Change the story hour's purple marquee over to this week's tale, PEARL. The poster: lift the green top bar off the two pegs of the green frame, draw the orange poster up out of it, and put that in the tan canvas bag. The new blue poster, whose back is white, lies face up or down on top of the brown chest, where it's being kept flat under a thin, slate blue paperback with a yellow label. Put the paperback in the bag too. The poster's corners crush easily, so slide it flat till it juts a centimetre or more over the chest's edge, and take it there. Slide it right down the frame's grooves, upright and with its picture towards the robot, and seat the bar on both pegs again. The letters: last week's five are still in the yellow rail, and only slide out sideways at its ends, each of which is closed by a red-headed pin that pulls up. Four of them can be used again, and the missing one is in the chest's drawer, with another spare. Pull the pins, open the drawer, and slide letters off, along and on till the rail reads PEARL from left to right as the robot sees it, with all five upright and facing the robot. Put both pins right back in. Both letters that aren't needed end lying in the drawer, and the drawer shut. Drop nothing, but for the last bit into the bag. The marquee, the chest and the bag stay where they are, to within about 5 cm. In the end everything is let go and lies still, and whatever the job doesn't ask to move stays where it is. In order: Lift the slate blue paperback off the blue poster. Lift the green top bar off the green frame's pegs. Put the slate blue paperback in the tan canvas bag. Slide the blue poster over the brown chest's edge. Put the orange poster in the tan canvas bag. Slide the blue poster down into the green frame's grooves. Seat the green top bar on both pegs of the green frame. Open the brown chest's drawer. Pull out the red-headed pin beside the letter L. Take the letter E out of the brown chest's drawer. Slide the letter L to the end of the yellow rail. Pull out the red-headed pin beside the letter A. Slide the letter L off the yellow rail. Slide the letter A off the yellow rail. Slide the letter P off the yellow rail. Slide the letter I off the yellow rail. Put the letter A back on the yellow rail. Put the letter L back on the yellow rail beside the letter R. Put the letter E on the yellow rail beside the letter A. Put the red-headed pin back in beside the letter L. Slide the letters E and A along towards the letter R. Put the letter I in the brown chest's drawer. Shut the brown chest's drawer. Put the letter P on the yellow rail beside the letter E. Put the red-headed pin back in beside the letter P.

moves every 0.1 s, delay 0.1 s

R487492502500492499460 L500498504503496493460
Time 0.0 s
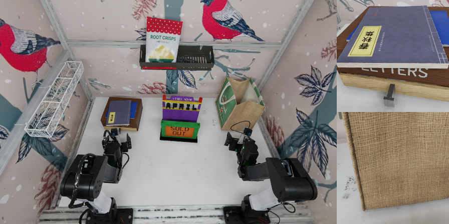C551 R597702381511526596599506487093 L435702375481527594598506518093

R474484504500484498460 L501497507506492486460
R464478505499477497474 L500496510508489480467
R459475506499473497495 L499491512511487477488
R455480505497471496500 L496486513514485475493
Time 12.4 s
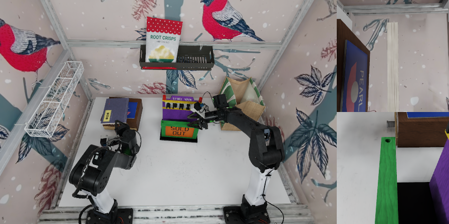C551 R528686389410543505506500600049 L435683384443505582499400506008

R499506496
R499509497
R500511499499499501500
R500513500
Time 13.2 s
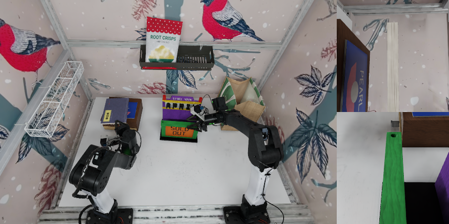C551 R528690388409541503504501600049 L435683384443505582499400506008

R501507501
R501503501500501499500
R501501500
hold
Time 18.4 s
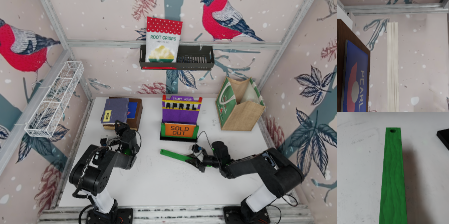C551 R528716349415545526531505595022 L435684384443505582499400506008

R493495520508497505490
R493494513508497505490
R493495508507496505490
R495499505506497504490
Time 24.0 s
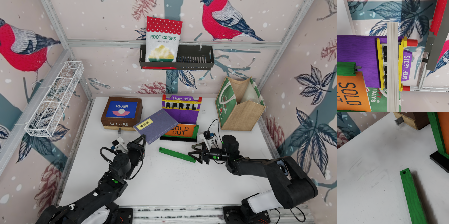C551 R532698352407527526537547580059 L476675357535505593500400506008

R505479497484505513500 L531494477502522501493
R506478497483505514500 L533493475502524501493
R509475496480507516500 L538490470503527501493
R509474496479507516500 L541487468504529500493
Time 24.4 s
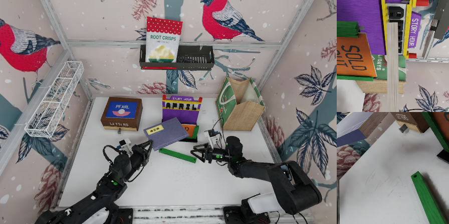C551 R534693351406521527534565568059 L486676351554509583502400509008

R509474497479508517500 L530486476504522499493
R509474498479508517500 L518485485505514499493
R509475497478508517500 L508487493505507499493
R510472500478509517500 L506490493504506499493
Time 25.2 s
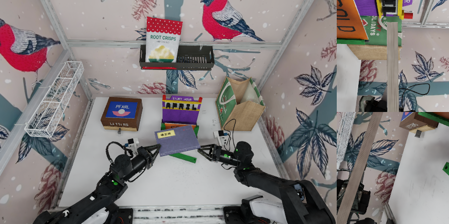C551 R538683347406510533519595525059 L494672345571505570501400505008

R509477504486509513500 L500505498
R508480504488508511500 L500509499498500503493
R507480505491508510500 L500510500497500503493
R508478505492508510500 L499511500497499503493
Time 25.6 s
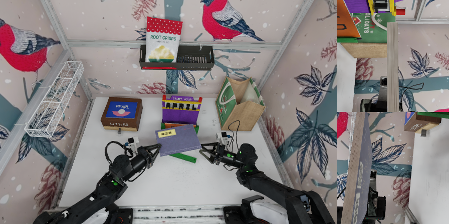C551 R540679346407507537510599506059 L495670344572502569501400502008

R508476505494508510500 L499511500497499503493
R507476505497507508500 L499511500497499503493
R505483505498505506500
R504490506499504503500 L499489501503499496493
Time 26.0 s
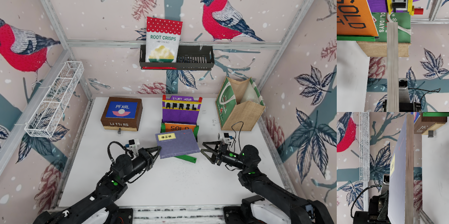C551 R541675346408503540503600499059 L495677344572511569507401508008

R504492506500504502500 L499485501504499495493
R503491506502504502500 L499485501504499495493
R503491506502503502500 L499486501504499495493
R503491505503503501500 L499488501503499495493
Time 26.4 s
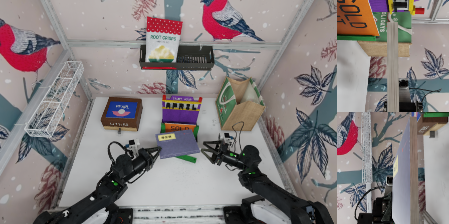C551 R542675346409503541502600497059 L495676344572510569507401508008

R502491504503502501500 L499492501502499497493
R502491504503502501500 L499497500
R502491504503502501500
R502491504503502501500
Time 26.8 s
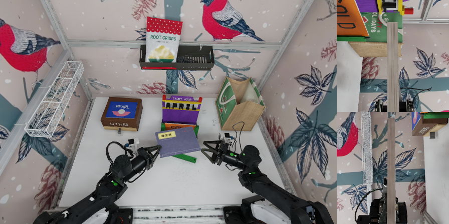C551 R542674347409503542502600496059 L495673344572505569503400504008

R501492503503501501500 L500503501
R500493502 L500502501
R500496501 L500502501
L500502500
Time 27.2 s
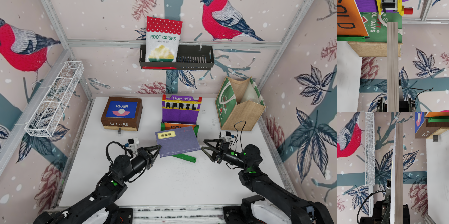C551 R542672347410501543501600499059 L495673344572505569503400505008

L500502500
L500502500
L500502500
R489498507501500500500 L500502500
R479495513502500501500 L500502500
R481496513 L500502500
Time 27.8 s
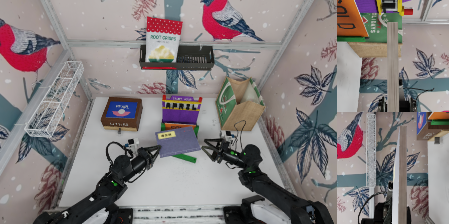C551 R541672349410500543500600500059 L495673344572505569503400505008

R480498513
R482499512502502501500
R481500512
R483501510
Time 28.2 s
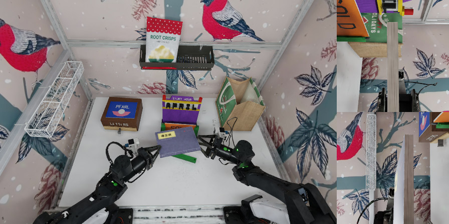C551 R535672353410500543500600500059 L495673344572506569503400505008

R487501509
R487501507
R488502506
R489503505
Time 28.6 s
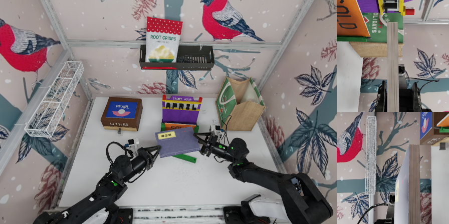C551 R531672356410499544500600501059 L495674344572506569503400505008

R490503504
R492503502
R494504500
R496504499
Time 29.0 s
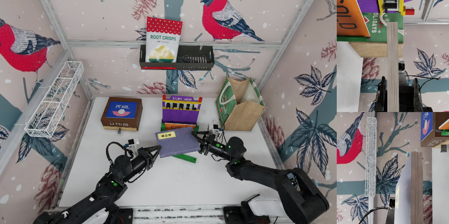C551 R529672357411499545499600501059 L495674344572506569503400505008

R496505498
R496506498
R497507497498499498460
R497508497498499498460
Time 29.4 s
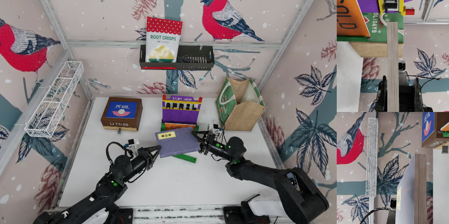C551 R529671358411498545499600502051 L495674344572506569503400505008

R497508497498499498460
R497505496499499499479 L500503500
R497503496500499499490 L500505500
R497503496501499499492 L500506500
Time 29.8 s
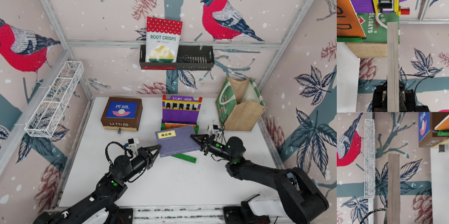C551 R529673358411500545499600498008 L495672344572504569502400503008

R497503497501499499492 L500505500
R497503497501499499492 L500505500
R497503497 L500505500
R498503497 L500505500
R498503497 L501505500
R498503497 L501505500
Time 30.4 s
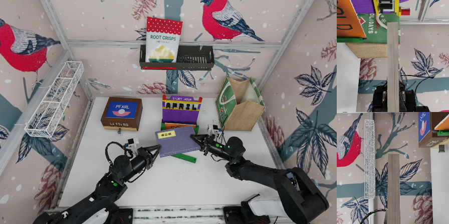C551 R529673358411500546499600498008 L494672344572504570503400503008

R498502497 L500503500
R499501498
R499501498
R499501498
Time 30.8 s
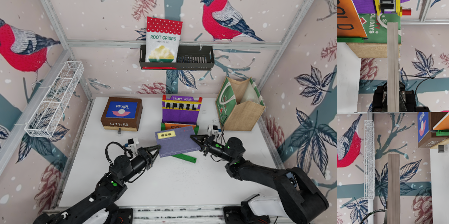C551 R529673358411500546499600498008 L494673344572505570503400504008

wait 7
L500500500500500499528
L500500500500500499528
L500497500501500499521
R505499506495503503492 L500495500
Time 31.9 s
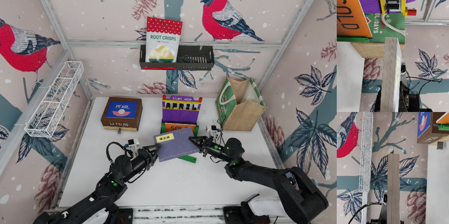C551 R527674355409501542503600505008 L494675344572507569504400506034

R506498509493504504492 L500494500
R505498508493504504492 L500494500
R504497507493504504492 L500494500
R504497506494503503492 L500494500
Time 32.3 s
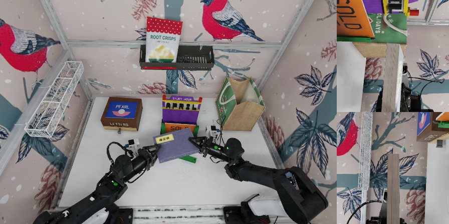C551 R527674355409501541503600504008 L495675344572508569504400507034

R503497505496503502492 L500495500
R502497504498502502492 L500497500
R501496502 L489501491
R500496501 L478505482499500500500
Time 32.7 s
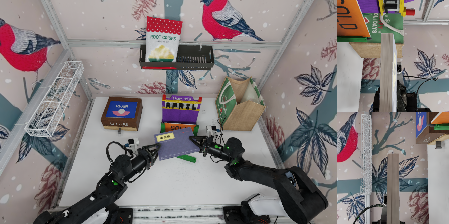C551 R528675356410502544501600499008 L494674344572506570503400505034

R500496501 L472507475
R500496500 L474510473496501503500
R514494504502500499492 L478514482494503507500
R528492508 L478519492492504511500
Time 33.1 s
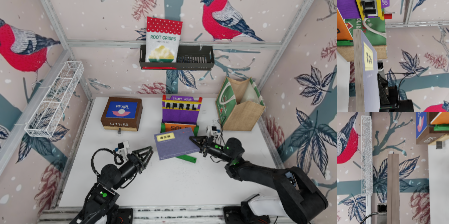C551 R528674357410501544501600498008 L485666337570495572498400495034

R526493506 L487523498490504511500
R517488499503498495492 L493516508493506513540
R508486492503496492492 L498508517497509515540
R504488491503496492492 L497504518500507513528
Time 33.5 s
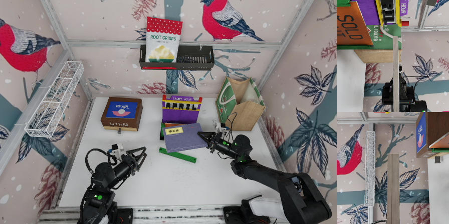C551 R537671361413501550501600500008 L478673339568507573507400504063

R506489493502498491492 L495503522501507515507
R507496496500499490492 L495500523504508516500
R507499496499499490492 L493494524505507514500
R509494497500500490492 L491501529503506516500
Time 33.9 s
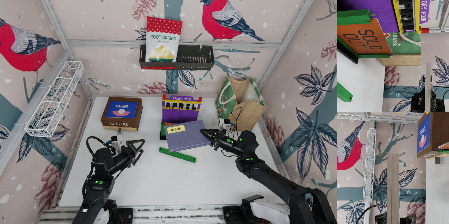C551 R540664360414504550507600504008 L474676348568520571521403508080

R509494497501500489492 L491505529503506517500
R510493498501500488492 L490502531504506518500
R512492500502501487492 L487502534504505519500
R513493502501501486492 L486505534503505520500
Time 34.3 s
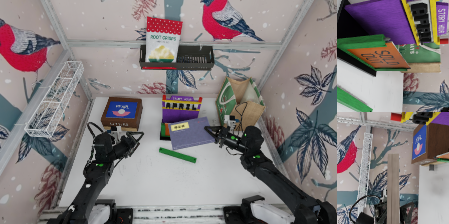C551 R544659361416510553516598507008 L470679359565532569535407509080

R514493503502502486492 L484508536501505520500
R516493505502502484492 L483510537501504521500
R518494506502503483492 L481512538500503521500
R519494507502503483492 L482512537500503521500
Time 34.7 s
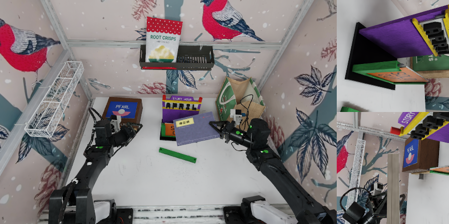C551 R549653364420517558528595510008 L465680371561542567552415506080

R520495509502503482492 L480512538499503521500
R521497510501503481492 L480513538499502522500
R521497511501503481492 L479514537499502522500
R521496511501503481492 L480515536498502522500
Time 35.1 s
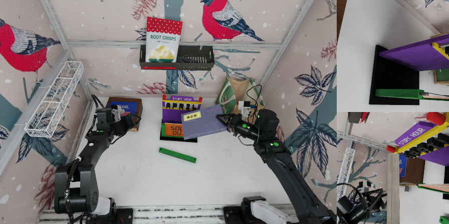C551 R556646369427525564543589514008 L460682385553552566567426504080

R521496511501503481492 L480516537497502522500
R521496511501503482492 L480515536497502521500
R521496511502503482492 L480516536497502521500
R521496511502503482492 L480517535496502521500
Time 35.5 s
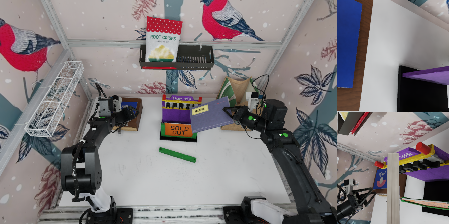C551 R563640374436532570558580515008 L454685398543561566580440503080

R521495512502504482492 L479517535496502521500
R522494513502504481492 L479517535496502521500
R523493514502504481492 L479518534496502522500
R523494513502504482492 L480518532495502521500
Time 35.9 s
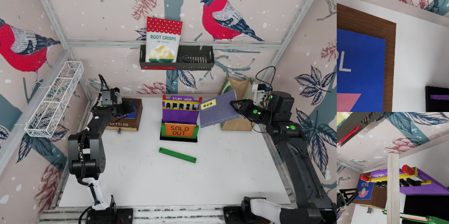C551 R570635379446537576571569516008 L448687412531568566590456503080

R524493515502504481492 L480519532495502521500
R525493516502504480492 L480520532495502521500
R522494515502503482492 L484519526494502518500
R524493516502504481492 L484520526494502518500
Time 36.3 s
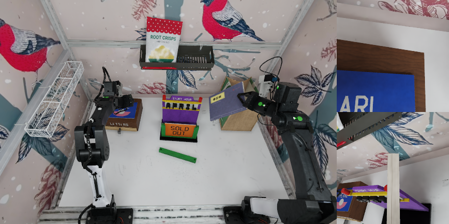C551 R577628385458541581582555515008 L441690425518572566596474502080

R527492518503505479492 L484521527493502519500
R521494515502504482492 L487519520494502515500
R524494518503505481492 L488526516492502515500
R526494520502505480492 L489531512490502514500
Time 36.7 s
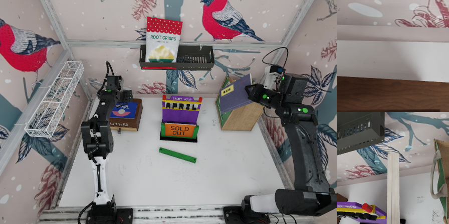C551 R585623390471541586591540512008 L436692435508575566599488501080

R522496518502504483492 L491527511491501511500
R523495522503505482492 L494531503490501508500
R524495525504505481492 L497534496489501506500
R522493525504504483492 L498529495490501504500
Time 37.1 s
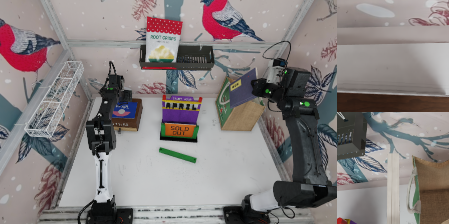C551 R592620396483541590597524508008 L433697440502578563600497501080

R523496532504504484492 L500528496491502503500
R523499536504504484492 L501528495491502503500
R521500539505504484492 L501527495491501502500
R518503542503503487492 L501523495492501502500
